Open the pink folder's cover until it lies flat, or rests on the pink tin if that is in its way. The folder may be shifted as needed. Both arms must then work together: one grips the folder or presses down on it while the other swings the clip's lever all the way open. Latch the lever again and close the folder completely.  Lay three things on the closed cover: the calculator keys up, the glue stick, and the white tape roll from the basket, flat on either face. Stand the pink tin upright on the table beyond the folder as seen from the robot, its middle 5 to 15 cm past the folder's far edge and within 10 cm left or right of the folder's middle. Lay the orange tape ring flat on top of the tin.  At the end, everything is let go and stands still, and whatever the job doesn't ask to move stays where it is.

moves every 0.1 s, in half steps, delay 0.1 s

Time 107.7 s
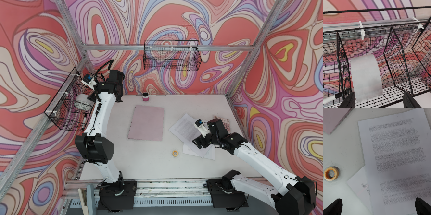C551 R556682341463579548579499562088 L404625374413541528528493596059

L487518495485492509500
L488518493485492509500
L489518494487492507500
L494514495491494505500
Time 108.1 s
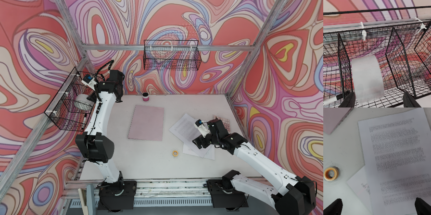C551 R556682341463579548579499562088 L403626373412540525526497596059

L497506495495498503500
L497498495
L498498496
hold
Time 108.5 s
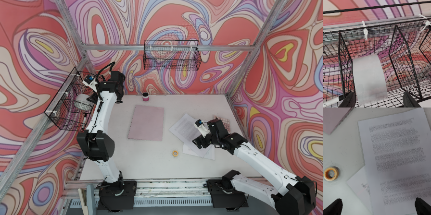C551 R556682341463579548579499562088 L402627373411539522524501597059

hold
L501494498
L501492498
L502492497
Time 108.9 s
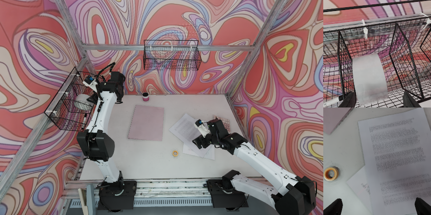C551 R556682341463579548579499562088 L402628373411539522524501597059

L502494497
hold
hold
L502504501
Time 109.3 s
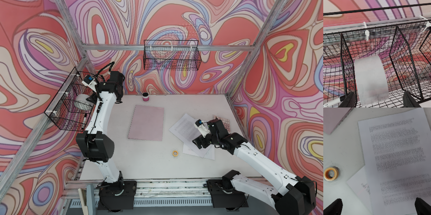C551 R556682341463579548579499562088 L402626373411539523525500597059

L500504503
L497506500500496500500
L496508499500492500500
L491510498500488500500
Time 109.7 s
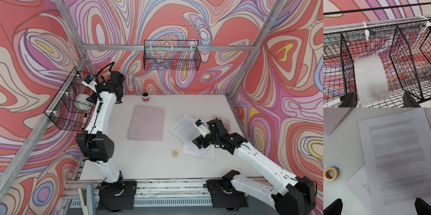C551 R556682341463579548579499562088 L402627372411539522524500597059

L488512499499486502500
L486516499498484503500
L482518496498482503500
L487512497499486504500
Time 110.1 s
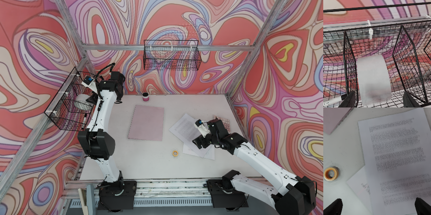C551 R556682341463579548579499562088 L401628372410539518519500598059

L491508498499490504500
L488510499498492503500
L484514500499490502500
L480520502499488502500
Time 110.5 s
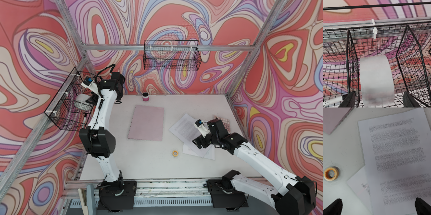C551 R556682341463579548579499562088 L400629371409538515515499599059

L479524504498488503500
L481524505496488502500
L482522504496488502500
L486518505496490502500
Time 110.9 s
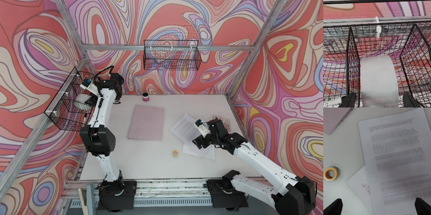C551 R556682341463579548579499562088 L397631371408538510511499599059

L490512503498494503500
L493506509
L490506515
L492506517
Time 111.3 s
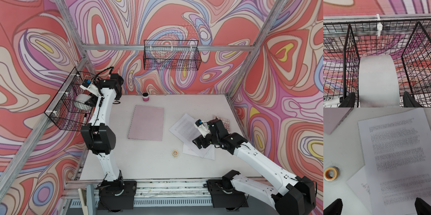C551 R556682341463579548579499562088 L397632371408539509509499600059

L486506515
L483508512
L477506510
L475508509496498502500
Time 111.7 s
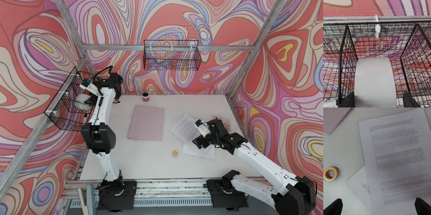C551 R556682341463579548579499562088 L395632372408538508508498600059

L482510506493498502500
L489508504
L495506503
L498508503497500500494
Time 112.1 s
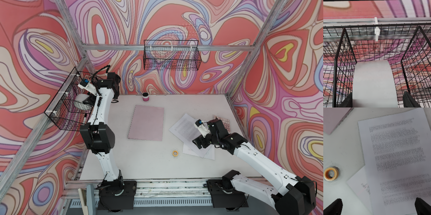C551 R556682341463579548579499562088 L393632373408538508508499600059

L498508503497498500494
L496508502497498500488
L496506502497498500488
L498506503497498500488
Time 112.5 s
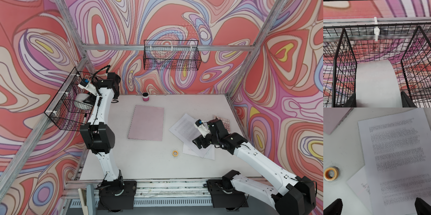C551 R556682341463579548579499562088 L393633373408538508508499600051

L498506503497498500494
L498506503497500500494
L499506502497500500494
L499506502498500499504
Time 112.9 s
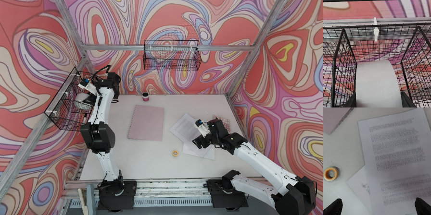C551 R556682341463579548579499562088 L393633373407537507507500600051

L499506502
L499506502
L499506502
L499504502
L499504502
L499504502
L500504500
L500504500
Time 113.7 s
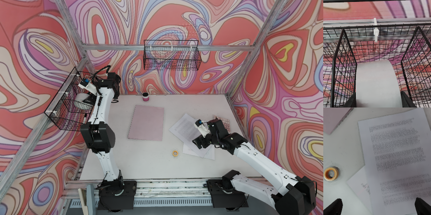C551 R556682341463579548579499562088 L393633373407537507507500600051

L500504500
L500504500
L500504500
L503494500499504502500
L504482501499510504500
L507472501499514507500
L511462499502516507500
L514452498504518508500
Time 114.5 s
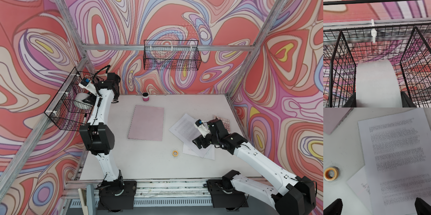C551 R556682341463579548579499562088 L392632374407535509510502599051

L517442498507518511500
L518432496511520511500
L520422498515520514500
L527410495519520515500
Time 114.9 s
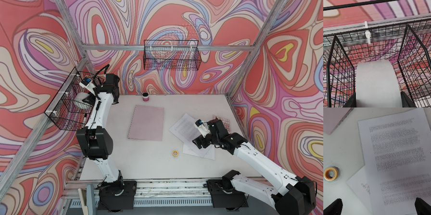C551 R556682341463579548579499562088 L393632374407534514518508598051

L533402493522520514500
L561404487522522514500
L583408481522524514500
L591414478520524513500
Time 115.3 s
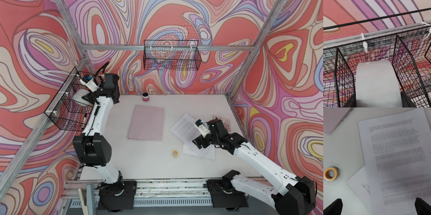C551 R556682341463579548579499562088 L397626375408530524528508596051

L584426474516522518500
L583446481511526519500
L578464488506528522500
L572472496501530524500
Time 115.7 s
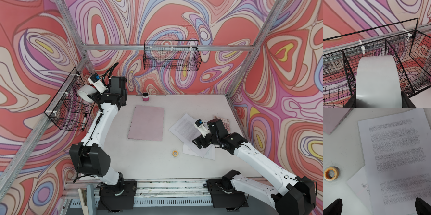C551 R556682341463579548579499562088 L408620372409521535537510592049

L570476502500530526504
L569474503499530524500
L567472502499530524500
L566468501501530524500
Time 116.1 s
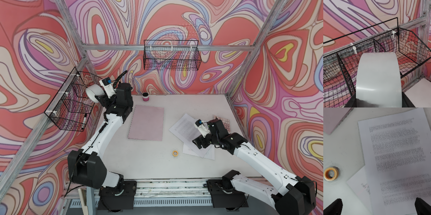C551 R556682341463579548579499562088 L418622373412513546547523585048

L563462494504532524500
L561456490508532522500
L557448486512530520500
L549444483516528515500
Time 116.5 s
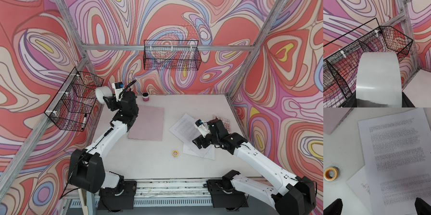C551 R556682341463579548579499562088 L427627375418508556554542573048

L543444481520526510500
L536448480519524508500
L530450481521522506500
L529452482520520503500
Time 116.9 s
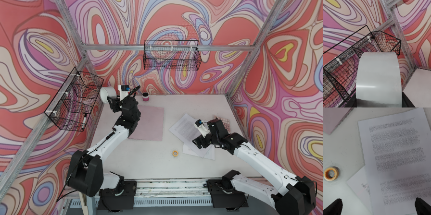C551 R556682341463579548579499562088 L432628375423503564556550566048

L529454482520520503500
L529454482522520502500
L528452481523520500500
L522448482525516497500
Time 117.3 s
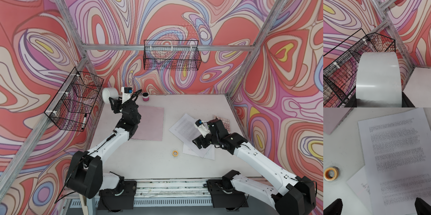C551 R556682341463579548579499562088 L434631375427502568557556560048

L519442482525514494500
L516442482526512493500
L515442481527510491500
L515444481527510491500
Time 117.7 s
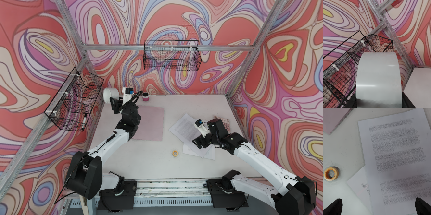C551 R556682341463579548579499562088 L435631376428501569557557559048

L515444481527510491500
L512450481525508491500
L505466487518504494500
L504484495511502496500
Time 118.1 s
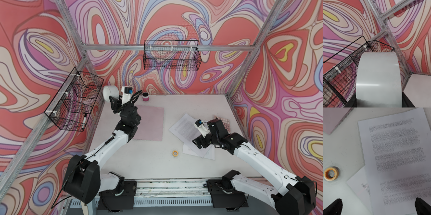C551 R556682341463579548579499562088 L436625373430497572561550561048

hold
L502504504
L502506504
L502508504
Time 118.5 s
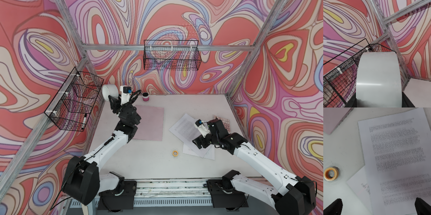C551 R556682341463579548579499562088 L436622372431495572562546563048

L502508504
L502506504
L502506504
L502504504
L500504503
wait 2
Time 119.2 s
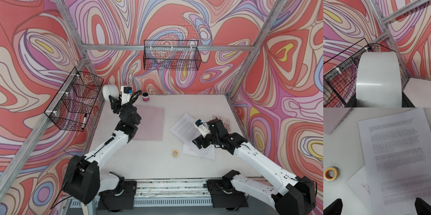C551 R556682341463579548579499562088 L437623373431495572562547563048

hold
L510516500494510511500
L521534499488520521500
L527550495484528530500
L527542491487532533500
L526530490494536531500
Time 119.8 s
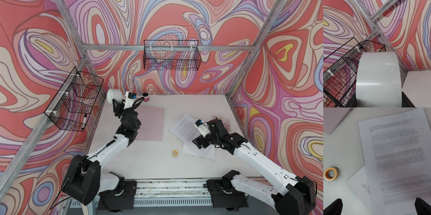C551 R556682341463579548579499562088 L440634374439497579561561550048

L526524490497536530500
L525526491497538530500
L521528493495536532500
L519528492497536530500
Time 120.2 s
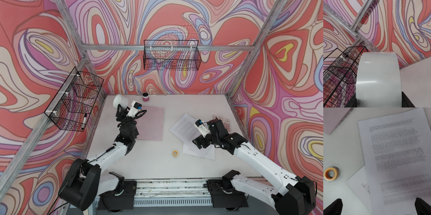C551 R556682341463579548579499562088 L445646373456498590557577530048

L522526492498536532500
L525524491498538532500
L525522491501538531500
L525518491501538531500
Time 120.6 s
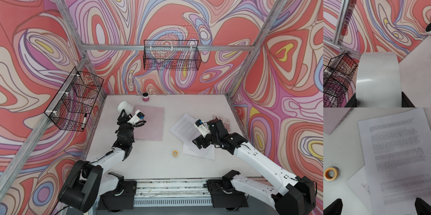C551 R556682341463579548579499562088 L449659372475504597546588509048

L526518493501538531500
L528520494501538531500
L528524494501538531500
L527530495500538533500
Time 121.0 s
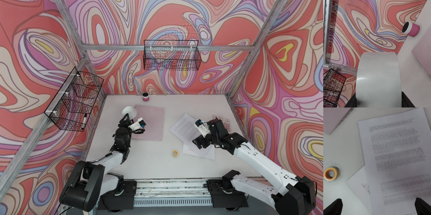C551 R556682341463579548579499562088 L453669370493510599532595492048

L527532495498538534500
L528530497498538534500
L528530497500538536500
L518510499504528524500
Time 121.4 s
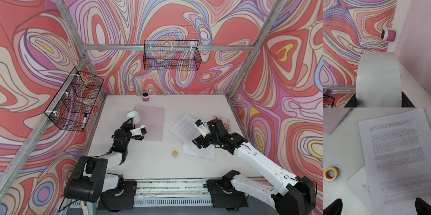C551 R556682341463579548579499562088 L458681369511521597513597478048

L516512500504524524500
L513510500504522521500
L510516500501522521500
L503506502503514515500
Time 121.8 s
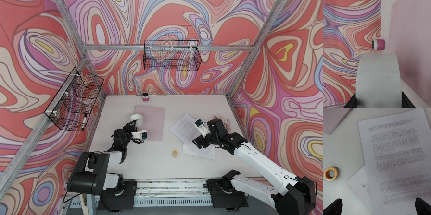C551 R556682341463579548579499562088 L461687367522527594498596473048

L502502504505512514500
L502500507506510512500
L499502507504508511500
L498500509504508511500
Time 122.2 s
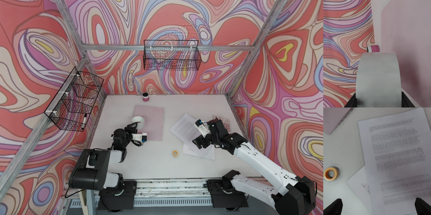C551 R556682341463579548579499562088 L463691366528531591489595471048

L498496509504506511500
L499496512504506511500
L499496512504506508500
L496490515505504507500
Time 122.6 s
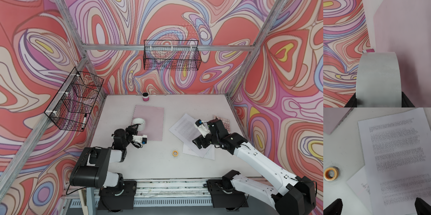C551 R556682341463579548579499562088 L464695364531535589482593469048

L494482518508502503500
L492474519509498502500
L493470522510498500500
L493470522511496499500
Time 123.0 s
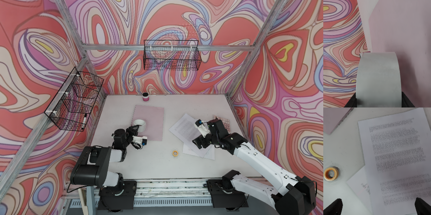C551 R556682341463579548579499562088 L464697364532537587479592468048

L493470522511496499500
L494472518511496499500
L493480512508498499500
L495486509506498499500
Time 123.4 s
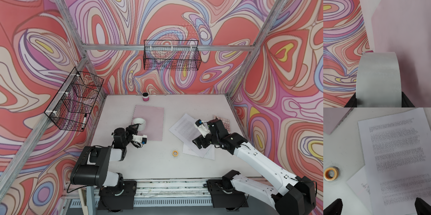C551 R556682341463579548579499562088 L464695365532535588479593470048

L498490506
L500494503
hold
hold
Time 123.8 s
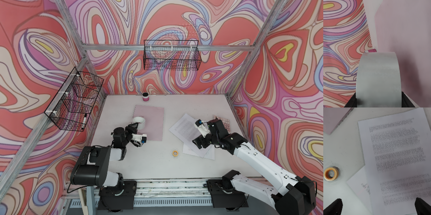C551 R556682341463579548579499562088 L463693366531533589480594472048

hold
hold
L487526500
L476550501
L476558499
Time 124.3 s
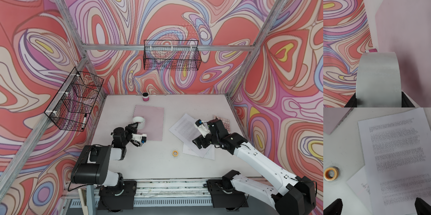C551 R556682341463579548579499562088 L462695367531533589480594472048

L486546492
L500520490509506502500
L503524487
L502520484
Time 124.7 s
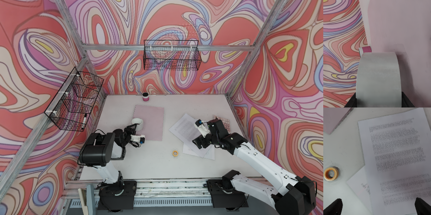C551 R556682341463579548579499562088 L459701369530532590481594473048

L501518483
L500518480494502501500
L502518481493502502500
L502520481493502502517
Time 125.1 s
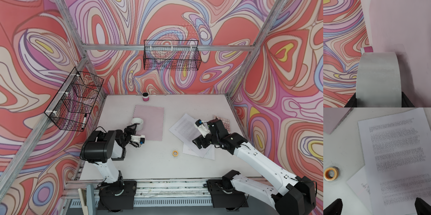C551 R556682341463579548579499562088 L460701369531530590481595475048

L502520481493502502517
L502518484494502501511
L501514488494500501500
L501512493
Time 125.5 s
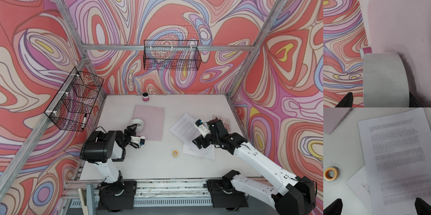C551 R556682341463579548579499562088 L460703367531531590480595474064

L500508497
L497506485
L495504473
L493500464
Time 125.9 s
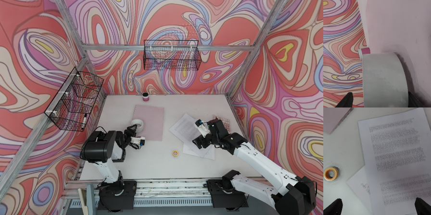C551 R556682341463579548579499562088 L460704366531533589480594472064

L490488467
L492484471
L495484473
L499488482
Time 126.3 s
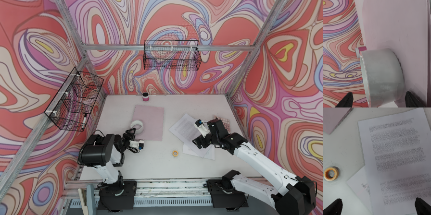C551 R556682341463579548579499562088 L458704360530534589480594471064

L498488483
L497492485
L498492483
L499496482
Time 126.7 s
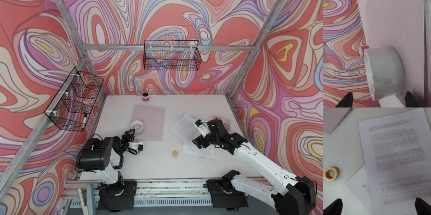C551 R556682341463579548579499562088 L458702357530531590480594474064

L498502480
L496504479494500498500
L498508483493502499500
L501508488493502499500
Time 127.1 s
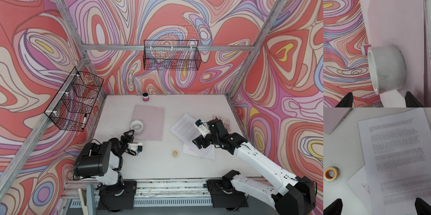C551 R556682341463579548579499562088 L457700355530530590480595475064

L503512492493502499500
L502514494491500498500
L502512494494500498500
L502510494494500498500
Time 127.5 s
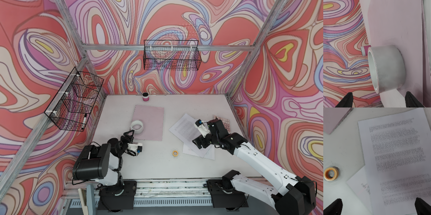C551 R556682341463579548579499562088 L457700355531531590479595475064

L501508496
L502506497
hold
hold
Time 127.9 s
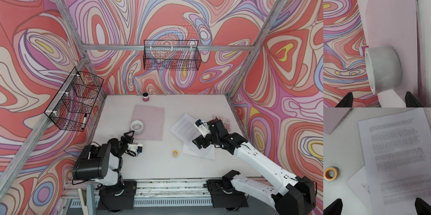C551 R556682341463579548579499562088 L457701354531533589480594473064

hold
hold
hold
R520504520497512488460 L497488498495490486500
R538510542494524478460 L495478493490480474500
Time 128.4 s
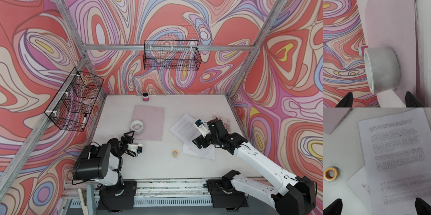C551 R556683341463580548579499562079 L457701354531533589481594472064

R554512560493534469460 L493470489486470466500
R564510571494540465477 L493478487480466461500
R571506571497542462487 L487496485471462457500
R575508569495544461500 L482510484463460456500
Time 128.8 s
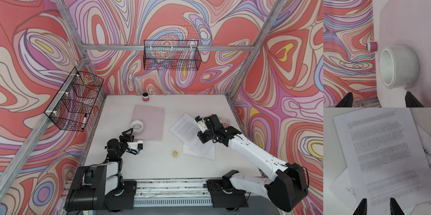C551 R562686349481586548585490551028 L458691353527527593498596473064

R578508566495546461500 L479512488462460455500
R579508565495546458500 L478504496465458454500
R580508563495546458500 L473494505469458455500
R580508560495546458500 L473484509473458456500
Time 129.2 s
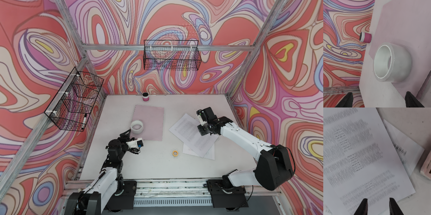C551 R570688361506588547591475534027 L456690351519535592525589461064

R583508560493546457500 L469480511475458457500
R582508557493546457500 L470476515478458457500
R585506554492546455500 L468474518479460458500
R586506549490548454500 L468474521481460457500
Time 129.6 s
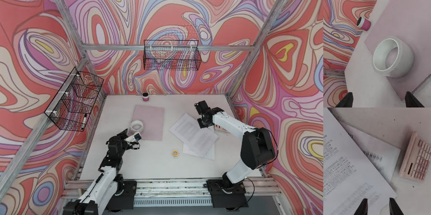C551 R579691373531586540590460516027 L452688352510544589550575457064

R587506548490548454500 L467472522482460458500
R588506544490546451500 L464470523484460459500
R587506538488546450500 L461470523484458459500
R585502531487544452500 L463472522485460460500
